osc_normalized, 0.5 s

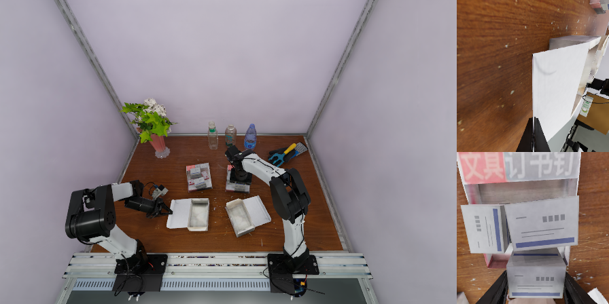R 355 -108 75, 15 -2 -99, -15 -99 0, 56. L 206 230 49, -2 -77 -64, 1 -64 77, 1. Camera -120 -47 889, 64 0 -77, 0 -100 0

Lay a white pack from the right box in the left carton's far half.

[0.005, -0.002, 0.037, 0.005, -0.016, 0.003, 0.39, 0.000, 0.000, 0.000, 0.000, 0.000, 0.000, 1.00]
